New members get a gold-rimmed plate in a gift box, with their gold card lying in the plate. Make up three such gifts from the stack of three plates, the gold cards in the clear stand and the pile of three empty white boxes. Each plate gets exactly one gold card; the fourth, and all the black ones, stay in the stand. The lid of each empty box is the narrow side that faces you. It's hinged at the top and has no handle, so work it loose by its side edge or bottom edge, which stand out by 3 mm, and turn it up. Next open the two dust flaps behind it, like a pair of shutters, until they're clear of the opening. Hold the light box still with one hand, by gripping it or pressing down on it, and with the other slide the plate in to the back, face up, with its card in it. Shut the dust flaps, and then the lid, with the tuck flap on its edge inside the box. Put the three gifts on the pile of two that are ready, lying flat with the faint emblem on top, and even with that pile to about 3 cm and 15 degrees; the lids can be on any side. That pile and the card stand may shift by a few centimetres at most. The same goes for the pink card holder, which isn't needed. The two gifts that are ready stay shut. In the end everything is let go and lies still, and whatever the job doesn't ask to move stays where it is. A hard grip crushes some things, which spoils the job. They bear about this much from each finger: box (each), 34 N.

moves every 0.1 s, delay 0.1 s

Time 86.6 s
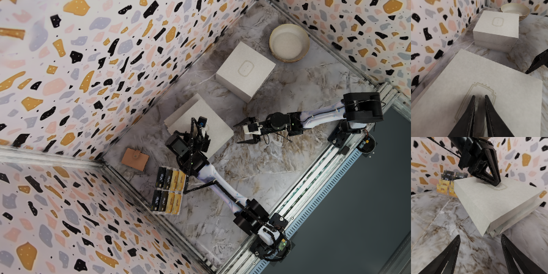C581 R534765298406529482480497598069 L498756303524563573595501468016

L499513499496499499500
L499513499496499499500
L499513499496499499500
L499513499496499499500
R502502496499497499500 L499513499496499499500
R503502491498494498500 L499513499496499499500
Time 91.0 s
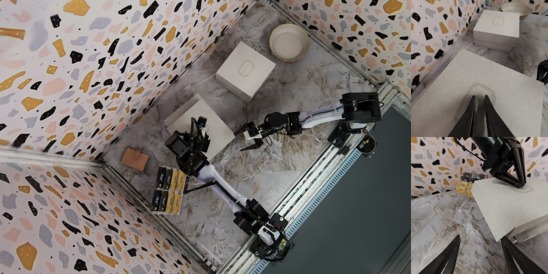C581 R535765288412527461460504592069 L498756303524564573595501468016

R499479493499495510500 L500513500496499498500
R499482495500496509500 L500513500497499498500
R499484496500497508500 L499513500497499498500
R499485496500497508500 L500513500497499498500
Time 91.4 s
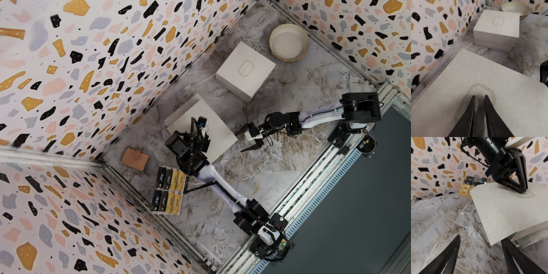C581 R535763287412525459458504591069 L498756303524564573595501468016

R499485497500498507500 L500513500497499499500
R499485497500498507500 L499513500497499499500
R499486498500498507500 L500513500497499499500
R499488498500499506500 L500513500497499499500
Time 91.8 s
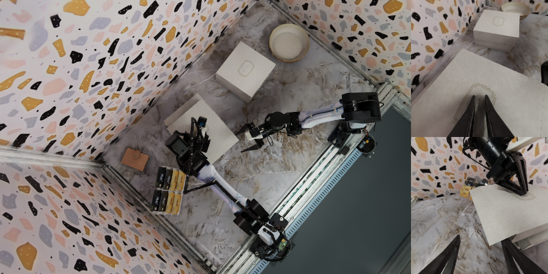C581 R535761287412522457457503590069 L498756303524564573595501468016

R500492500500500504500 L499513500497499498500
R500497502 L499513500497499498500
R500500502 L500513500497499499500
R500503503 L500513500497499499500
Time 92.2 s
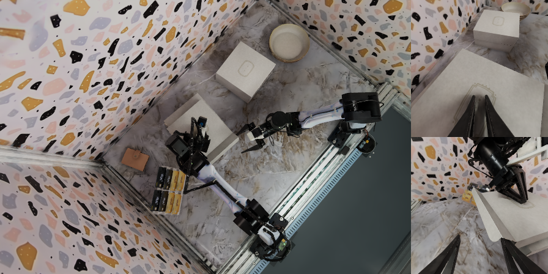C581 R534758286412516455455501589069 L498756303524564573595501468016

R500506503501502497500 L499513500497499499500
R501506503501502497500 L499513500497499499500
R501506503501502497500 L500513500497499499500
R501506503501501497500 L500513500497499498500
R501506503500501497500 L499513500497499499500
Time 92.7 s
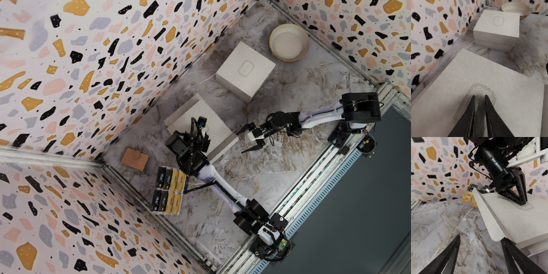C581 R534758286412516456455501589069 L498756303524564573595501468016

R501506502500501497500 L499513500497499499500
R501505501 L500513500497499499500
R501504501 L500513500497499499500
R501502500 L500513500497499498500
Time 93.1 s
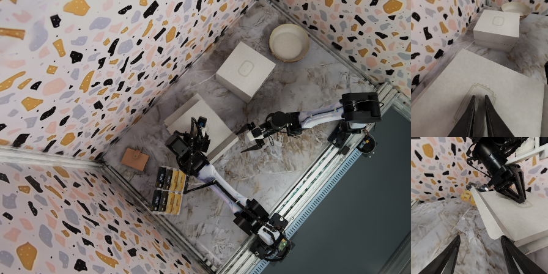C581 R534759286412518457456501590069 L498756303524564573595501468016

L499513500497499499500
L500513500497499499500
L500513500497499499500
L499513500497499499500
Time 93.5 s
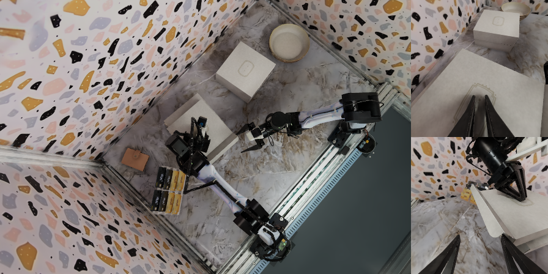C581 R534760286412519457456501590069 L498756303524564573595501468016

L500513500497499499500
L500513500497499499500
L500513500497499499500
L499513500497499499500
L500513500497499499500
R499494499500499503500 L500513500497499499500
R498489498499499505500 L499513500497499499500
R496485500500500507500 L500513500497499499500
R494481502500501509500 L500513500497499499500
R494483502500501508500 L499513500497499499500
R495486501500501507500 L499513500497499499500
R493487504500503506500 L499513500497499498500
